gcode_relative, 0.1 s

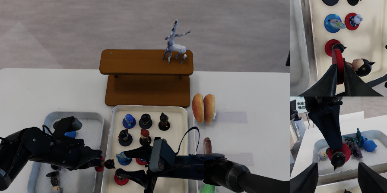R 240 78 153, 9 97 -24, 98 -13 -14, 47. L 246 165 144, 15 -49 -86, -4 -87 48, 9. Camera 5 -12 866, 52 7 -85, 6 -100 -4

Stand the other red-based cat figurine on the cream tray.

T1 G91 G1 X0.2 Y-0.1 Z-0.3 A0.0 B0.3 C-0.2 S48.5
T2 G91 G1 X-0.1 Y-1.3 Z0.0 A0.0 B-0.2 C-0.2 S0.0
